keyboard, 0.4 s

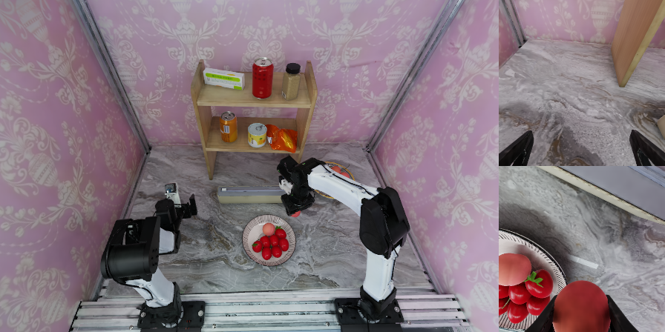R 169 787 451, -2 100 1, 92 1 40, 44. L -270 804 515, -4 36 93, 100 -5 6, 94. Camera 885, 0 76 65, 100 0 0

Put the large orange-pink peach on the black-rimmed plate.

R> a40 r6 s19 q6 x5
